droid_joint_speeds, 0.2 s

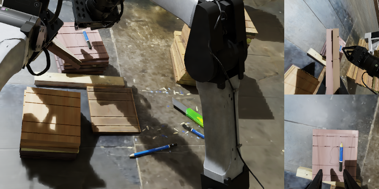R joints 25 125 113 -55 5 16, 472 -20 120, 37 9 -92, 16 -99 -3, 37. L joints -20 67 53 -26 0 -65, 336 109 211, 72 -26 -65, 40 -61 69, 16. Camera -252 200 738, 59 -37 -72, -23 -93 28

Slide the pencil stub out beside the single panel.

[0.01, 0.03, 0.06, -0.06, 0.01, 0.00, 0.60, -0.01, 0.01, 0.00, 0.01, -0.03, 0.01, 1.00]
